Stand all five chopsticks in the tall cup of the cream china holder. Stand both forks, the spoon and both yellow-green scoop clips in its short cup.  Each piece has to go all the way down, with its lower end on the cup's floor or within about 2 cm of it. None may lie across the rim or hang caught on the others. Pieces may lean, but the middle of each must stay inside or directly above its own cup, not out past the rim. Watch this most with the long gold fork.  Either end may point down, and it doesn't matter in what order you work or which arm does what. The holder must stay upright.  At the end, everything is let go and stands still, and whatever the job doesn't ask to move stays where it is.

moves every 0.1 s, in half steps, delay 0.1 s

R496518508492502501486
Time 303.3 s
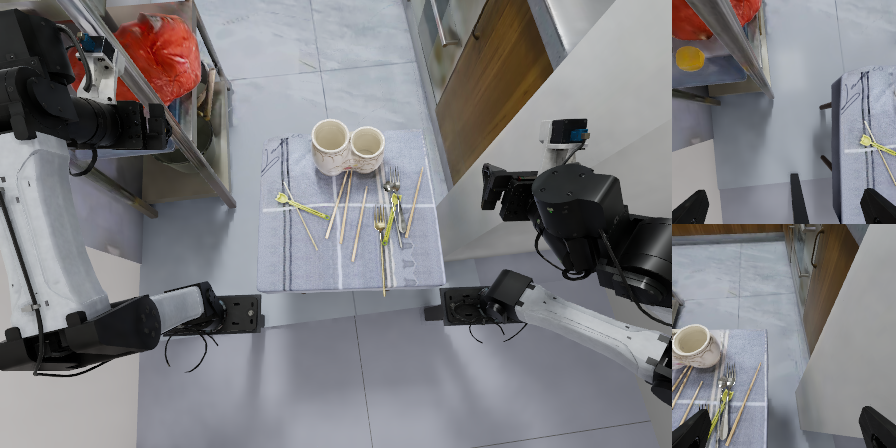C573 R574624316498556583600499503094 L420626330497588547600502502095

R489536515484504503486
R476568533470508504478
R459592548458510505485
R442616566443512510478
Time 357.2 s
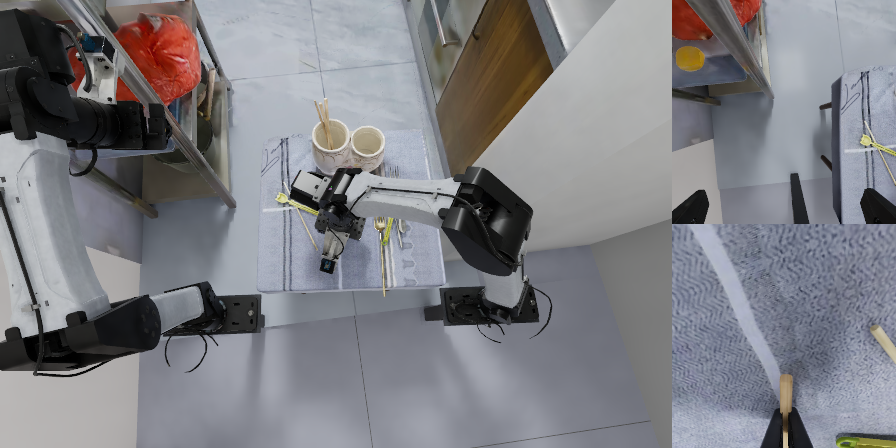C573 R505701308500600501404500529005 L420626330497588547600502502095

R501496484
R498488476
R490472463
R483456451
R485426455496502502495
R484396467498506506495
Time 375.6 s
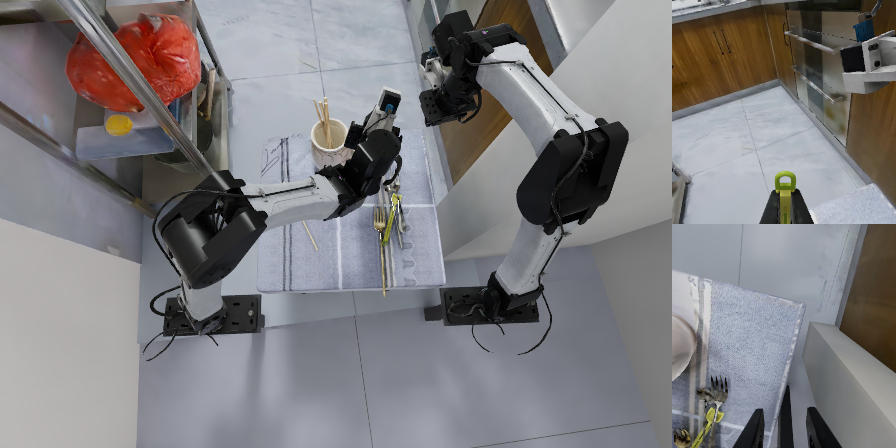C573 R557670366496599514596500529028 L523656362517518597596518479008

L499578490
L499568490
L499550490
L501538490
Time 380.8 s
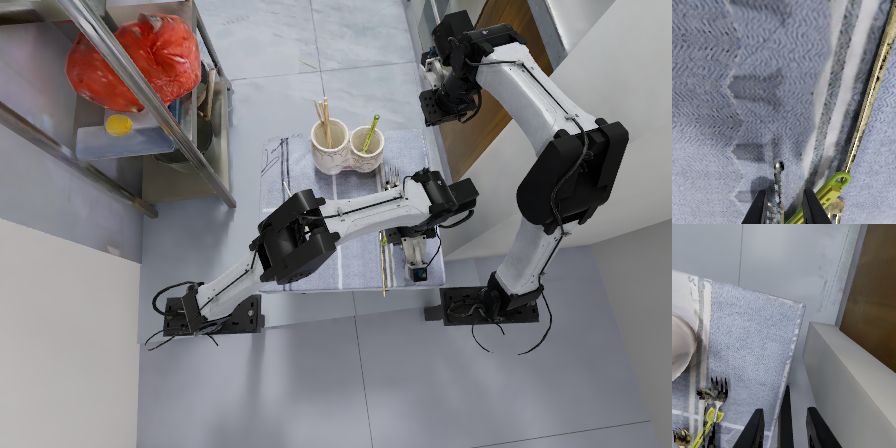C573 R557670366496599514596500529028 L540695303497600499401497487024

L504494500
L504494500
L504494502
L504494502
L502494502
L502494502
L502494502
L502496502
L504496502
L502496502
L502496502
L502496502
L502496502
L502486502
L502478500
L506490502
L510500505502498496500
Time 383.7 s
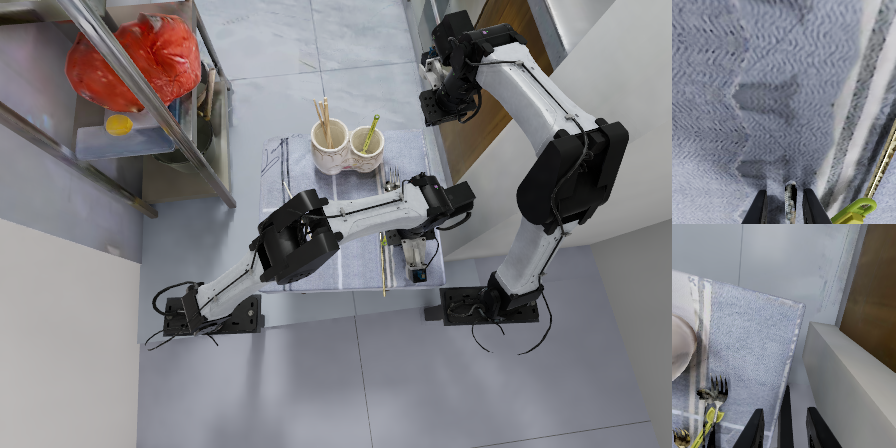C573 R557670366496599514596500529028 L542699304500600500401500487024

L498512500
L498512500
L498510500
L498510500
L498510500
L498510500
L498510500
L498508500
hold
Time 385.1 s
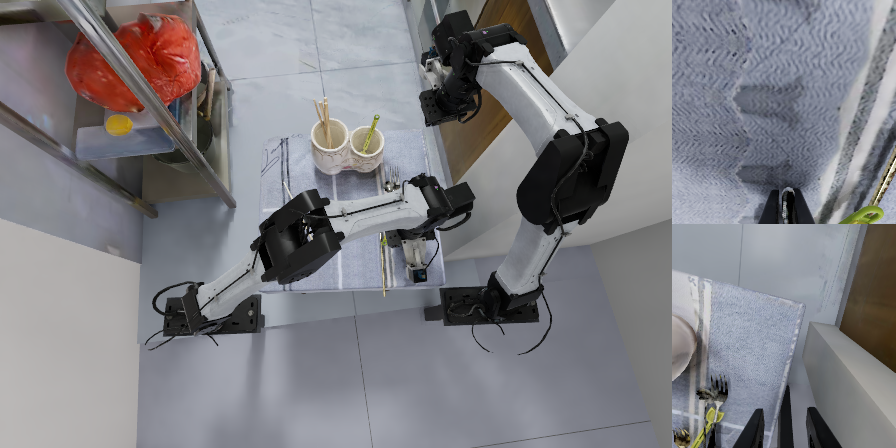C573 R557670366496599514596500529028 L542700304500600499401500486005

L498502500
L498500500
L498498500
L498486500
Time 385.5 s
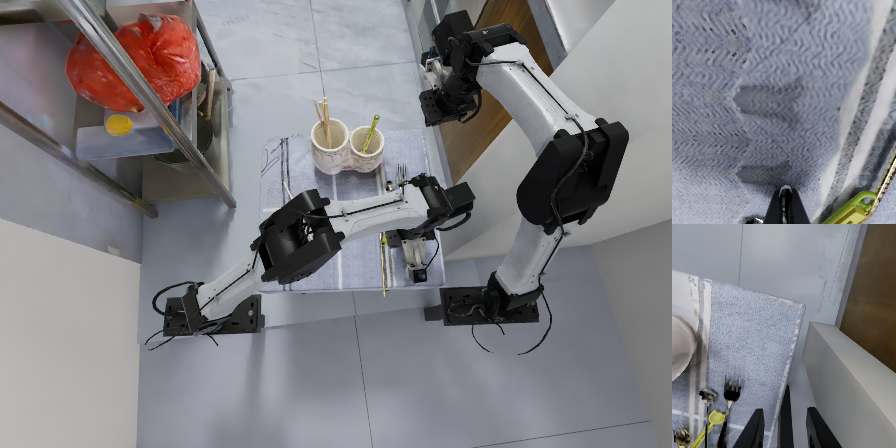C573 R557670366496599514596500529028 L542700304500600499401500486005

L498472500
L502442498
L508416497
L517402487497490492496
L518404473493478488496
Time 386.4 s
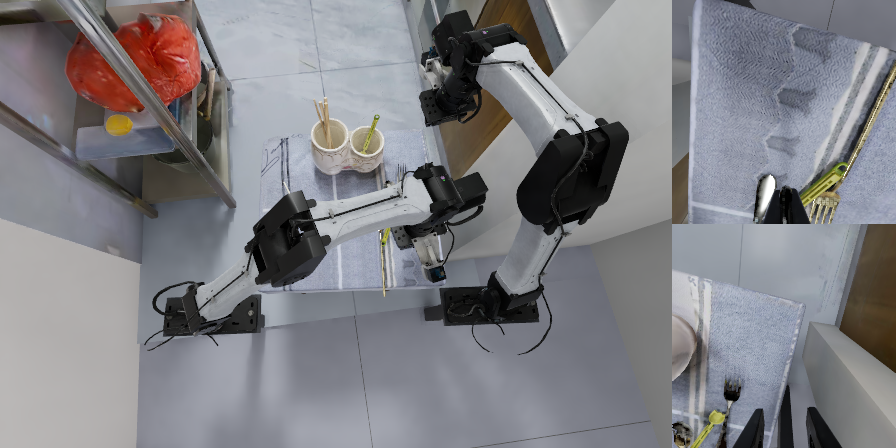C573 R557670366496599514596500529028 L544684299510599493407507464005

L544384495486432437496
L544392505484432435496
L539394516484430435496
L536392526484428433496
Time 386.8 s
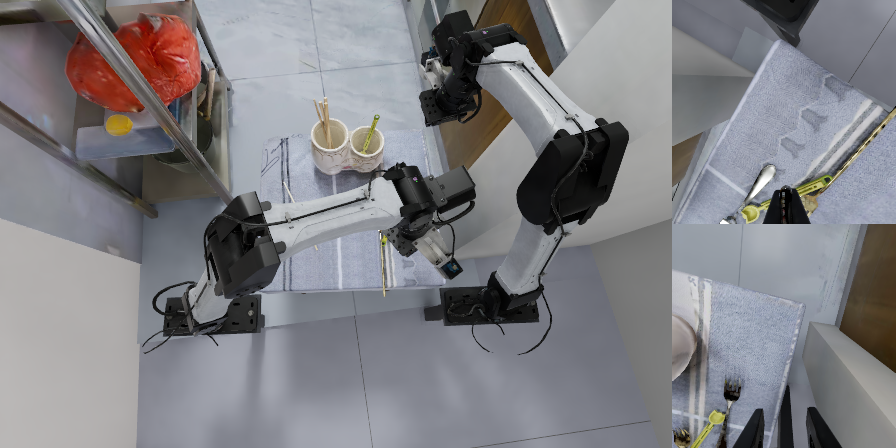C573 R557670366496599514596500529028 L545674296534594493427522435005

L532386536486428431496
L529380542486430431496
L521378551486430429496
L516376559488430429496
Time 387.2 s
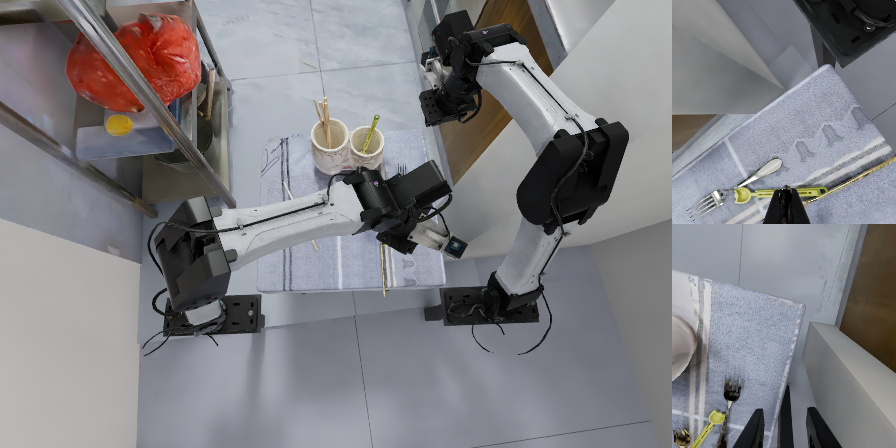C573 R557670366496599514596500529028 L545665300556583503460529413005

L506376568488430429496
L499374576490428429496
L488372589492426429496
L480372597494426430496
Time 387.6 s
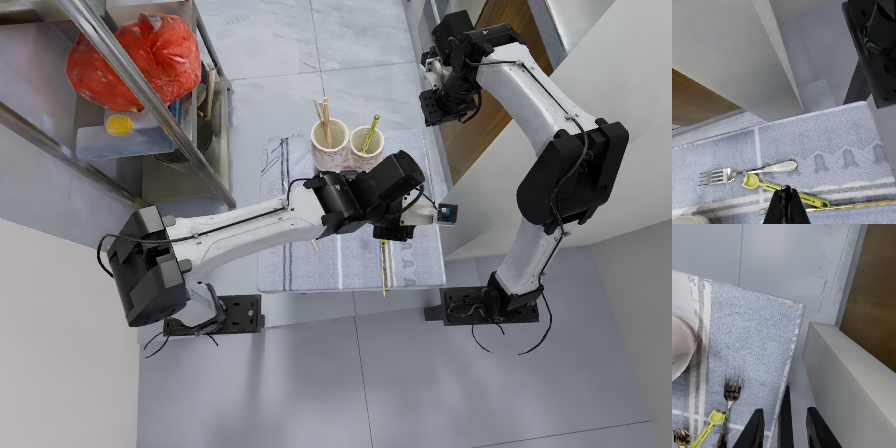C573 R557670366496599514596500529028 L541657307570569517499525403005

L471370606494426430496
L463370612496426430496
L454370619496426430496
L446372623496426430496
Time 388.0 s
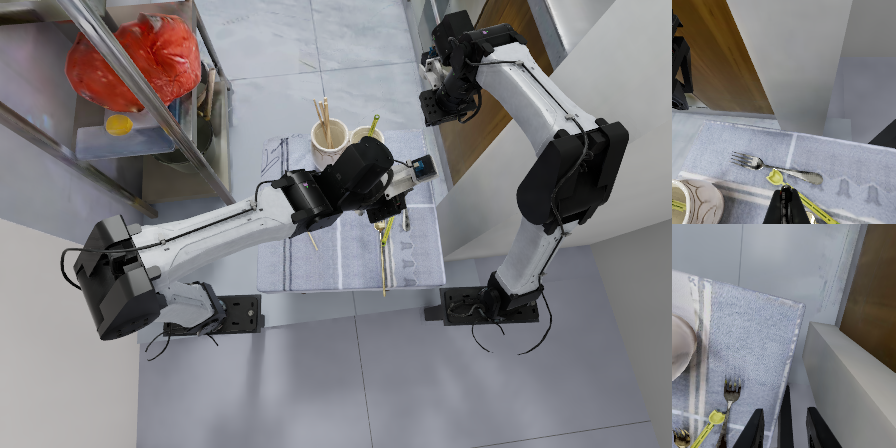C573 R557670366496599514596500529028 L535648321575554538537513408005

L440372629496424430496
L434374632498424432496
L431378636498426432496
L427380642498426432496
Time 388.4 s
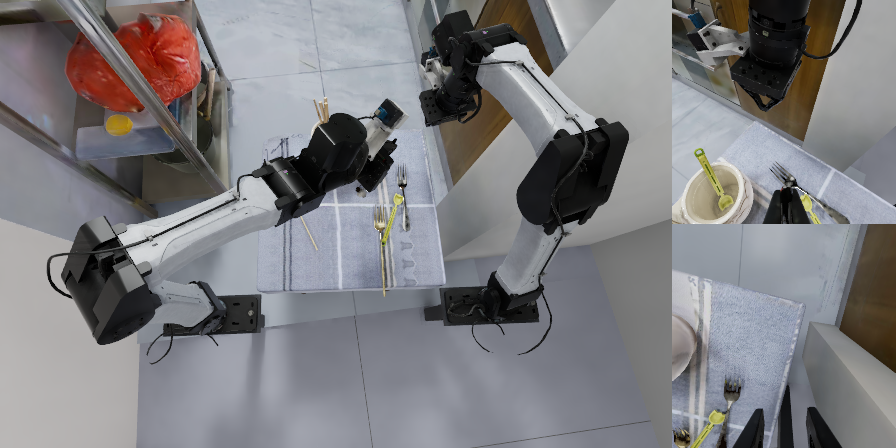C573 R557670366496599514596500529028 L526641339568542561569494428005

L437388642503442444496
L447394643509456454496
L466408624514474467496
L484420603516486475496
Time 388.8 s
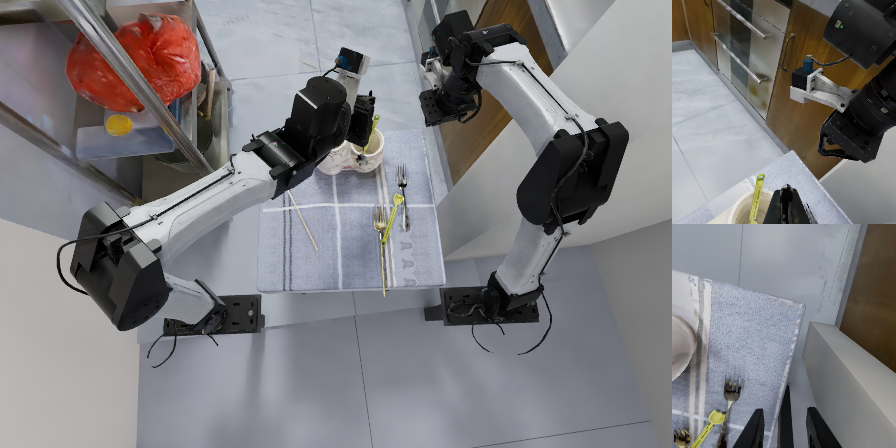C573 R557670366496599514596500529028 L516635360555535576583477450005

L502430568517494481496
L513432547519500485496
L510432527519500485496
L505426520521498485496
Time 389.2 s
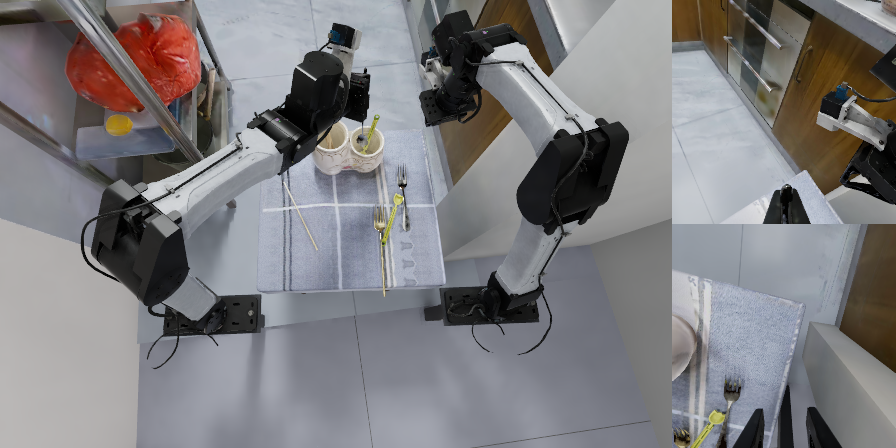C573 R557670366496599514596500529028 L517636368555535576583475451005

L499426518521498487496
L499424518521496487496
L499426516521496487496
L497428516521496487496
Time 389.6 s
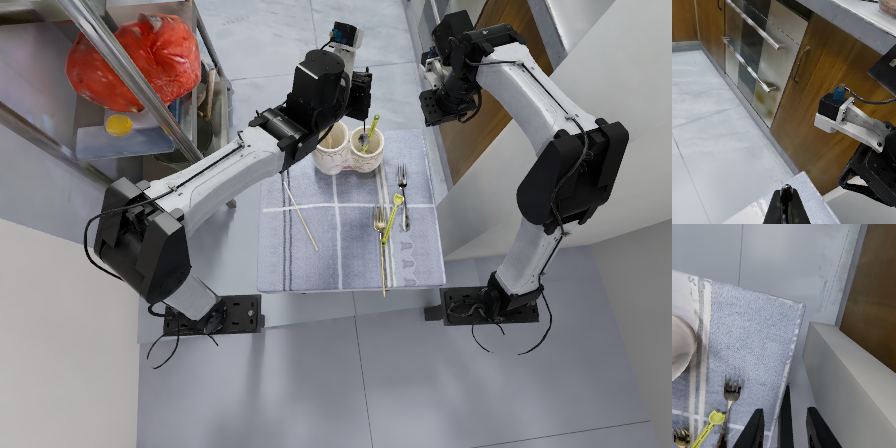C573 R557670366496599514596500529028 L517635368556534576583475450005

L497436514519496489496
L495452510515498491496
L496466506510498495496
L496480502506498496496
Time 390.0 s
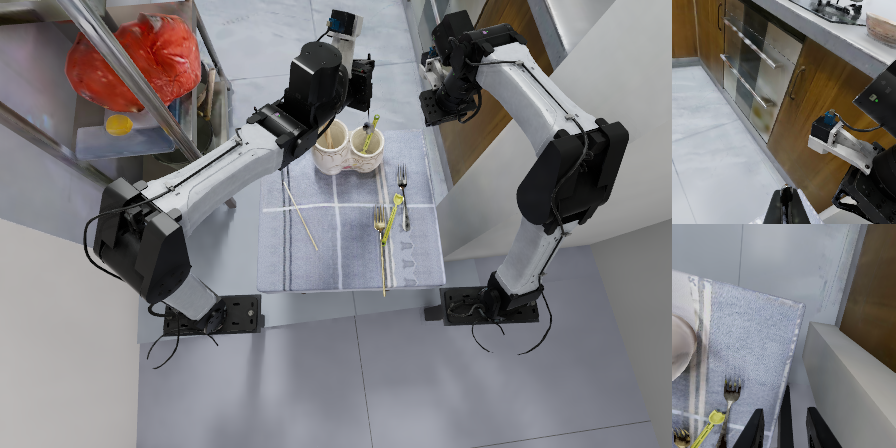C573 R557670366496599514596500529028 L517629370556526578582474449005

L498488498
L498492496
L496494496
L498496496
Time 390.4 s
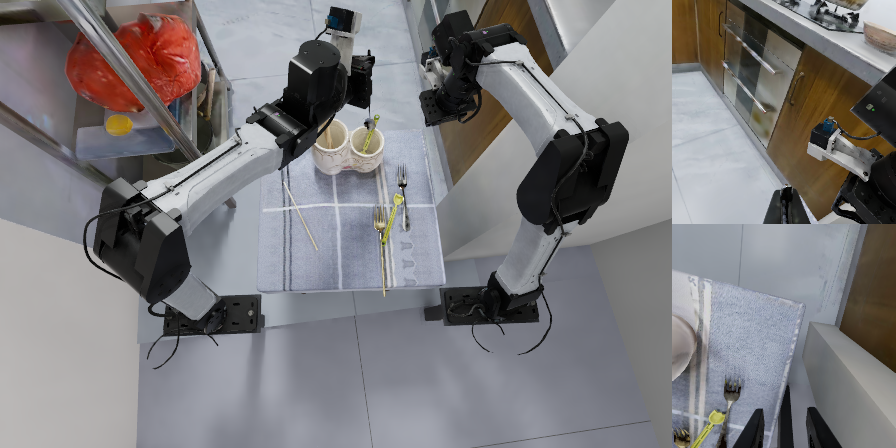C573 R557670366496599514596500529028 L517628370556524579582474450005

L498496496
hold
L500502496
L500504498
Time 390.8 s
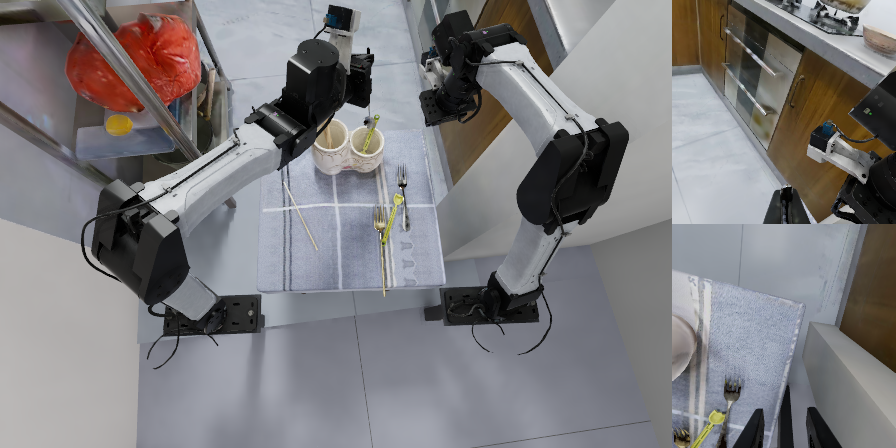C573 R557670366496599514596500529028 L517626370556523579582474450005

L500506498
L500508498
L502508498
L500508498
L500506500
L500508500
L500506500
L502526496496502504496
L502544494496502504496
L504574492496502504496
L505588490
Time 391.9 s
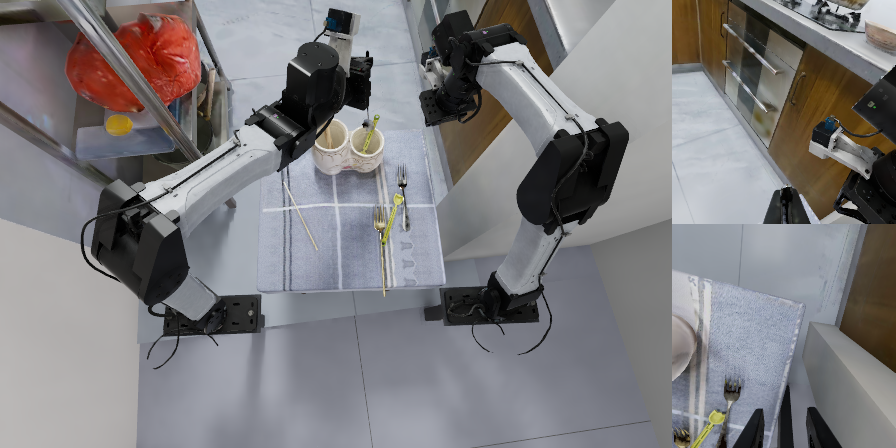C573 R557670366496599514596500529028 L516632369556526579583474450005

L508590493
L512588495
L516590497
L514598499
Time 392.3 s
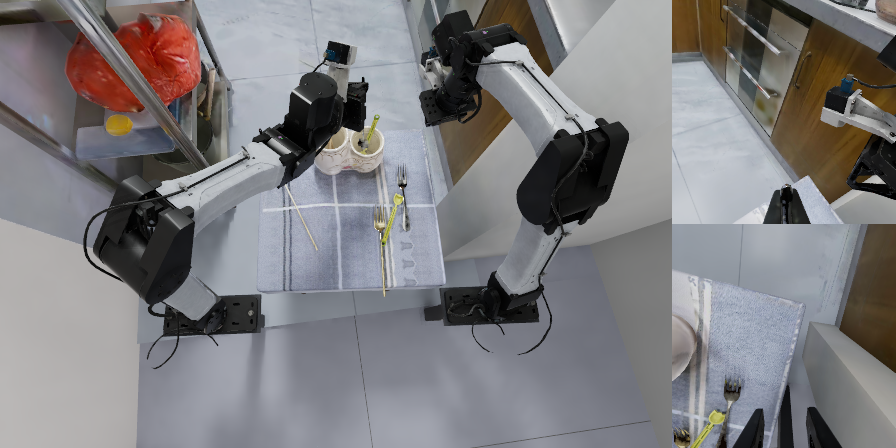C573 R557670366496599514596500529028 L516645367556527578583475450005

L512586499
L510568499
L510544501
L510532503
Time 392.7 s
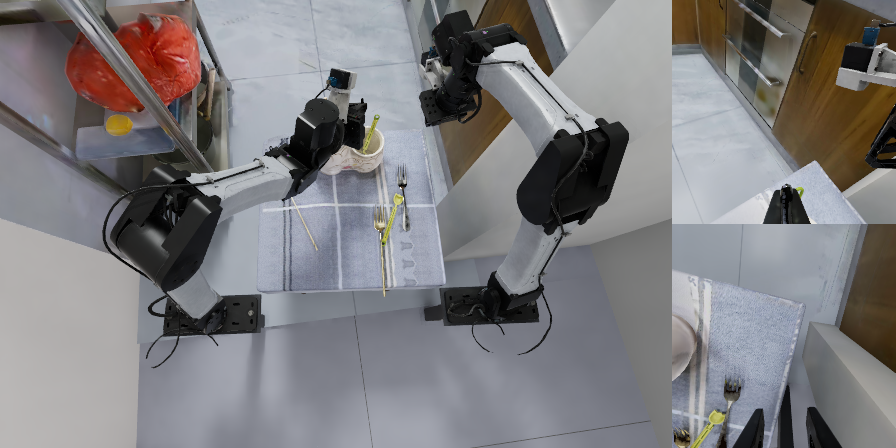C573 R557670366496599514596500529028 L516656366556527578583475450005

L508526502
L506528502
L506528500496500502515
L506528500496500502515
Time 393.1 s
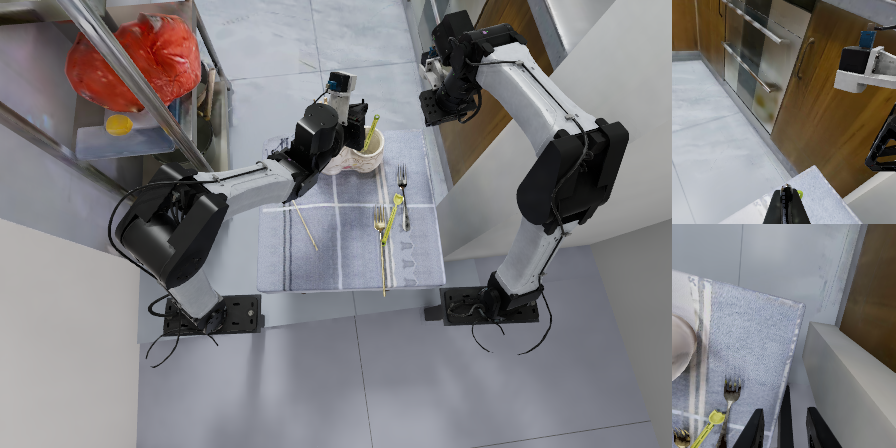C573 R557670366496599514596500529028 L517656366556524579582475449007

L500522494494500502513
L495514488
L480500471488496503500
L467482456480492505500
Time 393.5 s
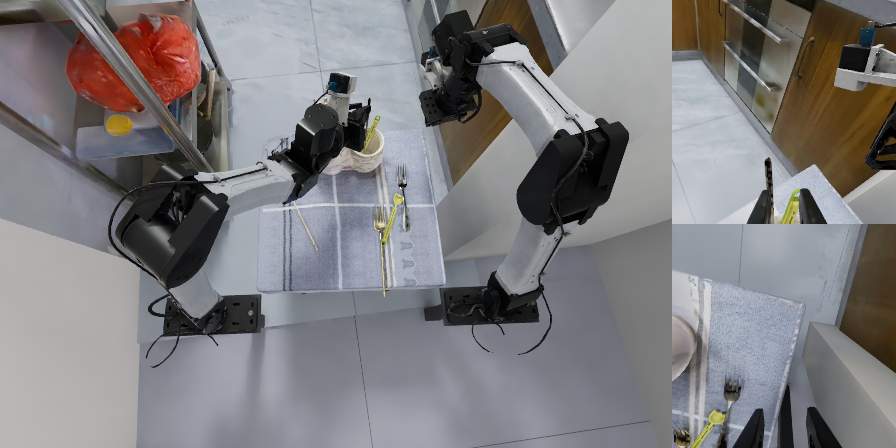C573 R557670366496599514596500529028 L516658365556526579583475450019

L440462436468484506500
L417458423457478509500
L385494411439470514505
L364532401425466521505
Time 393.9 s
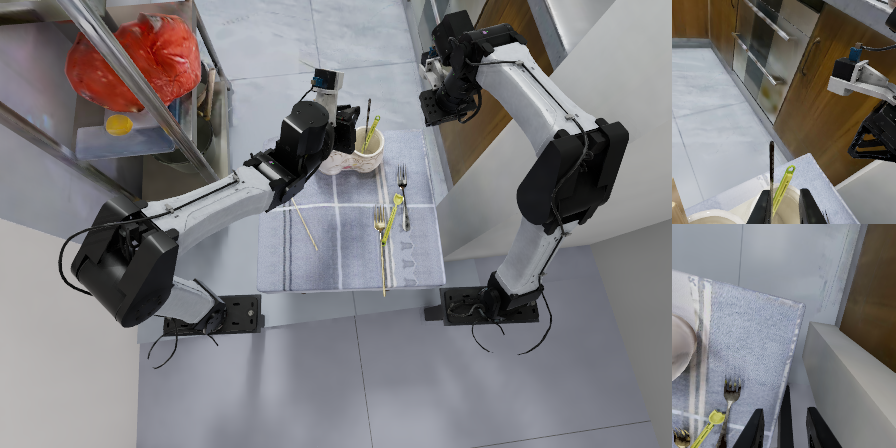C573 R557670366496599514596500529028 L506645355550535579586469459021

R495512492500502500508 L360568405414462525500
R489524483502504500508 L357580409410460526500
R476540462504510500508 L367594420410456524500
R463546452508514502500 L379600422410458524500
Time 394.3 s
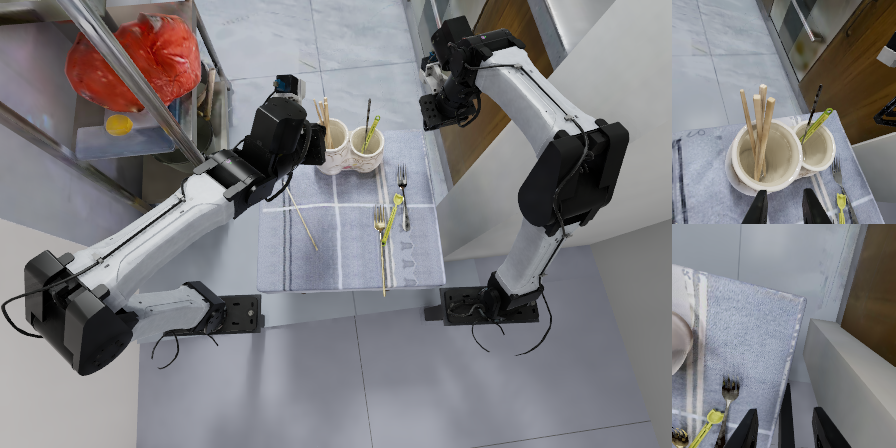C573 R557674362497599512596500528037 L488650343532565568594468487023

R444548434516520503506 L402608430410458522500
R436548426522528505500 L422612439411460520500
R440548432524534505500 L445626448411460518500
R443546448526540508500 L457630453413460519500
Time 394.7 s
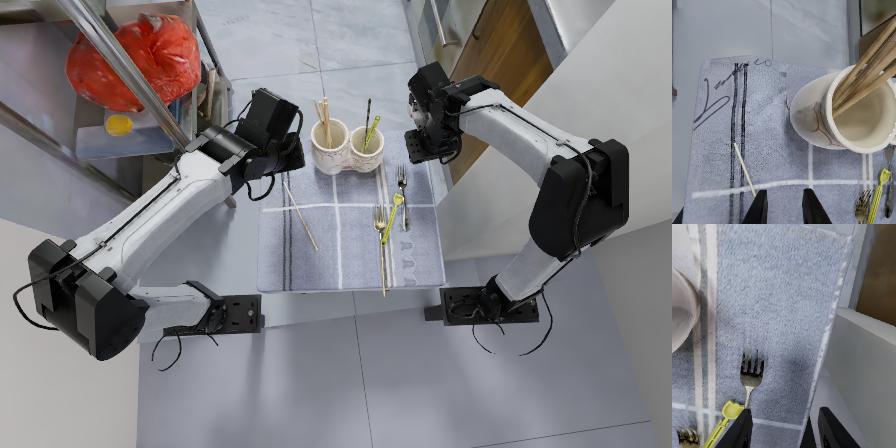C573 R549683345499599514598498522043 L476665338513590542596479517023

R461548488526538508500 L470624460421462515500
R475550512522534507500 L480618465429462514500
R486540529518526505500 L484600467443468510500
R490532531514516503500 L488584471455474507500
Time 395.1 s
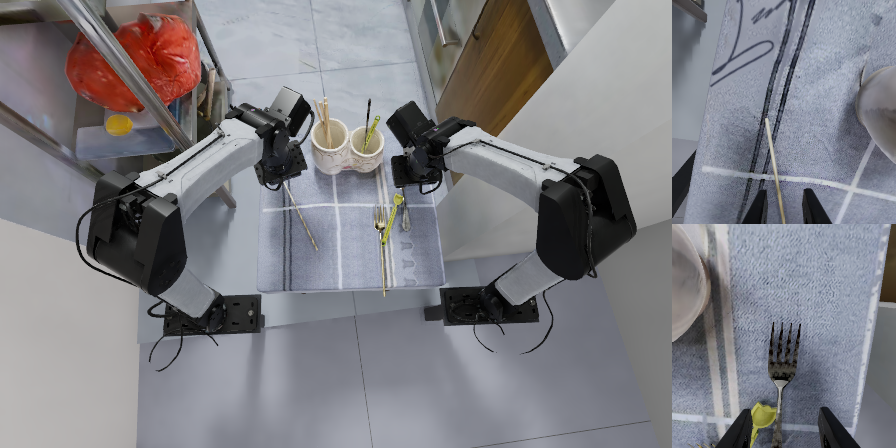C573 R544690341498598522600500508043 L473685336501599511593495537023

R495528524508510500500 L490558473470482504500
R499526514504506498500 L491540479480488503500
R501522508 L493522484486490501500
R504520506 L491516483488492503500
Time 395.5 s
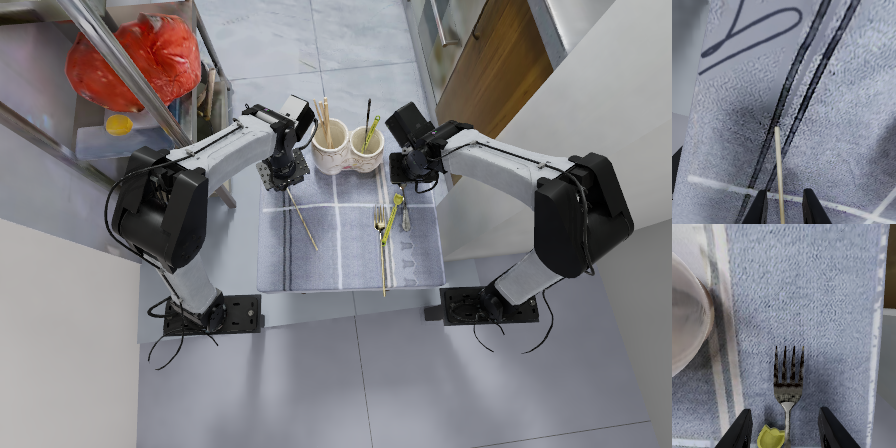C573 R543691343497597526600502505043 L473691335500600504591498542023

R504520504 L487516479486494503500
R504520504 L486516475486494505500
R504518502 L486516475484494505500
R502512500 L484516473484494505500
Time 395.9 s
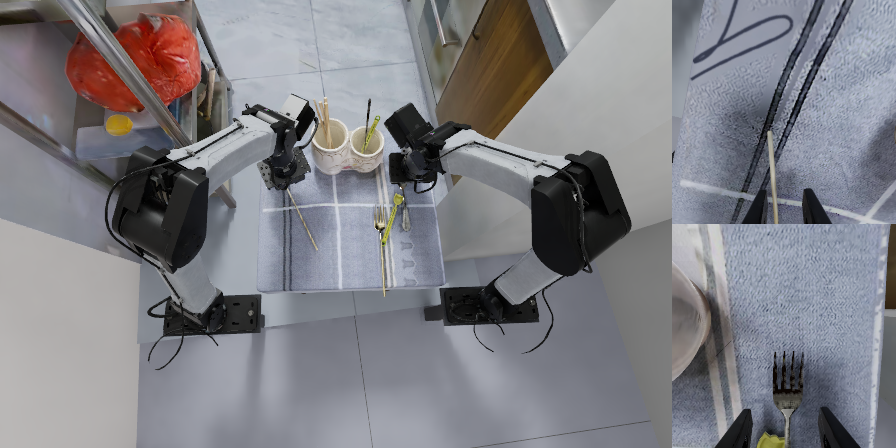C573 R544693344499597526600500504043 L474692336500600505591498542023

L486514475486496505500
L489508479490496503500
L493504486492498503500
L495502490
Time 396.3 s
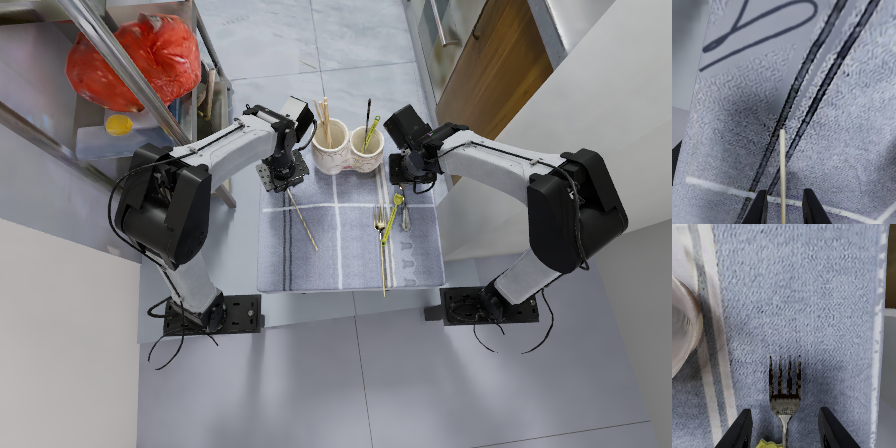C573 R544694344499597526600500503043 L472693333499600500590501544023

L496502494
hold
hold
L502498504
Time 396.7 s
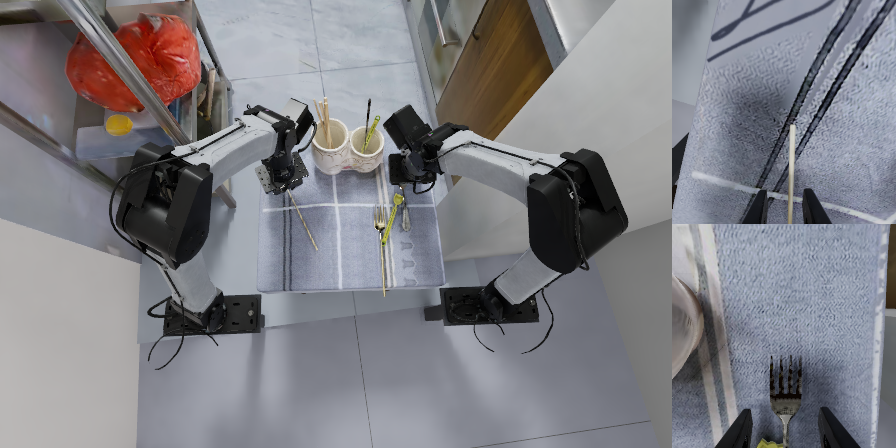C573 R544694344499597526600500503043 L472693332498600498590503544023

L502498504
L502498504
L502498504
L502498504
L502498504
L502498504
L502498504
L502498504
L502498504
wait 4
R501510508
R501520512
R501522516
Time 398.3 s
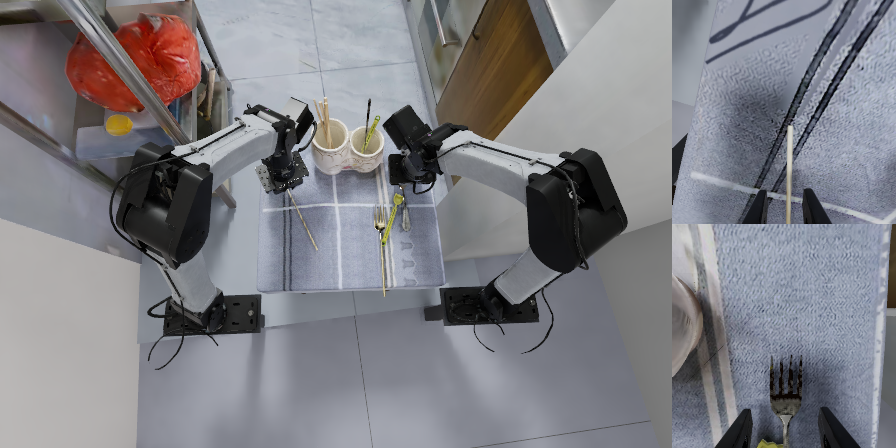C573 R544695344500597525600499503043 L472693333498600498590503544023

R499520518
R497514518
R497514518
R499510514
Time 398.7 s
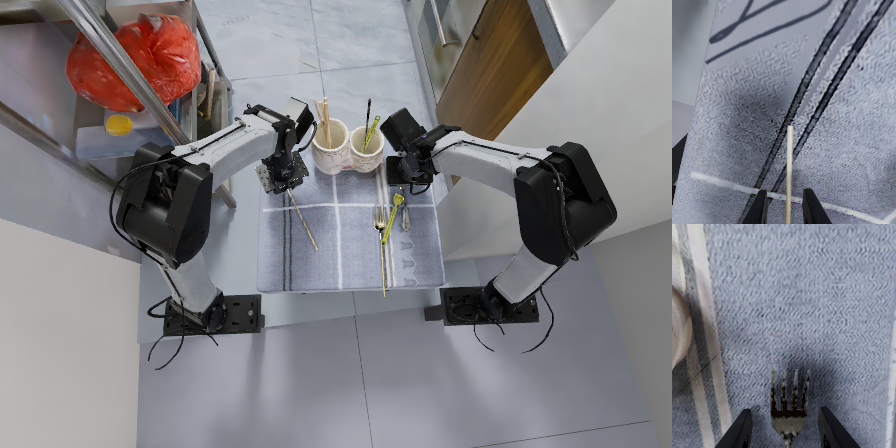C573 R543698345500597525600499503043 L472693333498600498590503544023

R501512512
R503512512
R503514510
R503514510
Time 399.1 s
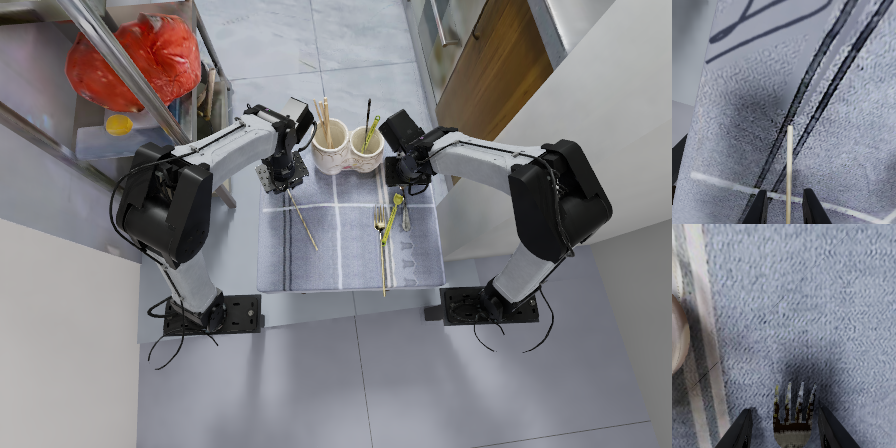C573 R543700345500597525600499504043 L472693333498600498590503544023

R505510508
R503510508
R503510510
R503510508
R503510508
R503510508
R503510508
R505510510
R503512508502502502460
R503514508502502502460
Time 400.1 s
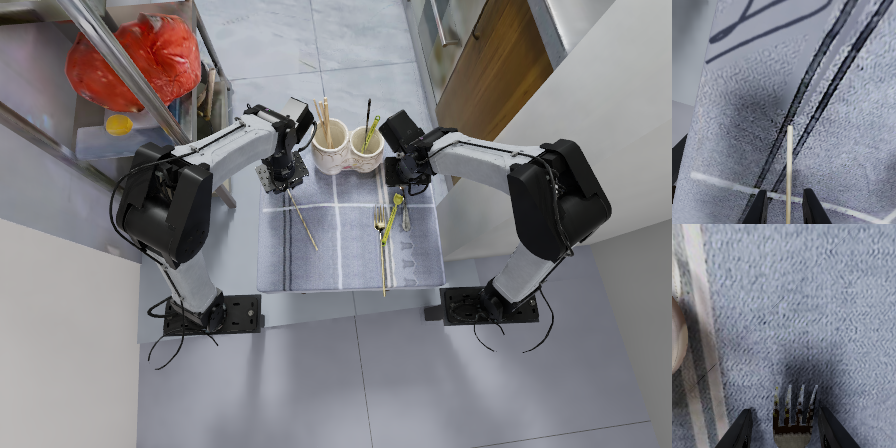C573 R542700346499597526600500504024 L472693333498600498590503544023

R508512506500502500476
R510510505500502500476
R510508505500502500476
R510506505
R508494500
R508482499
R509456491502502500490
R507430484504500500490
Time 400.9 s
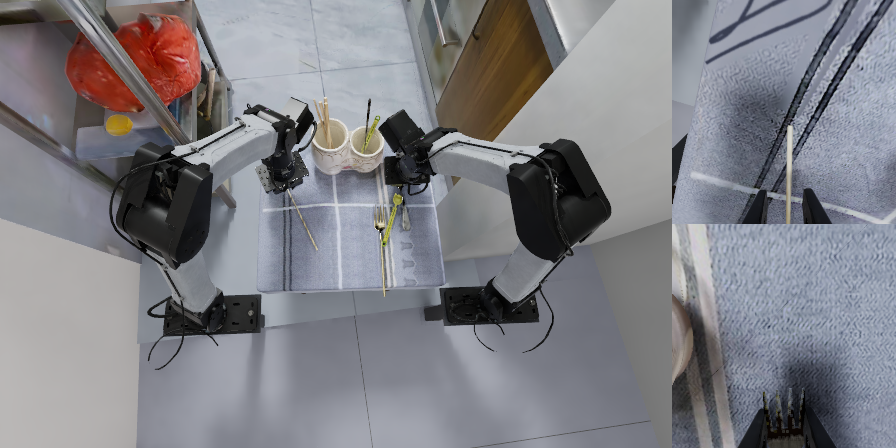C573 R543700345500597525600499504024 L472693333498600498590503544023

R503392490524500505490
R492362503543500513490
R479340517561500518490
R474334526567500518490
